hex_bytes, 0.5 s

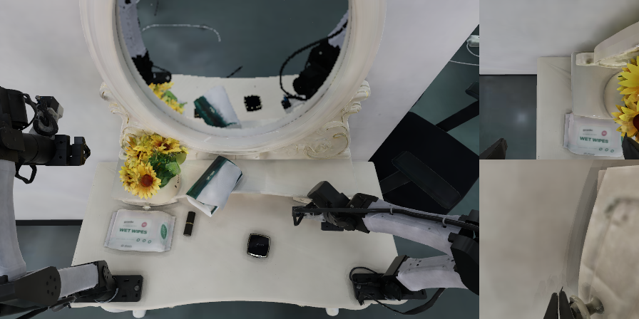R 282 892 313, 3 92 40, 2 -40 92, 0. L -404 610 357, 0 89 46, 100 0 1, 92. Camera 928, 1 87 49, 100 -1 0

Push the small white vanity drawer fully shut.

7F67F38098137FF7F8FFF800800800800800800000
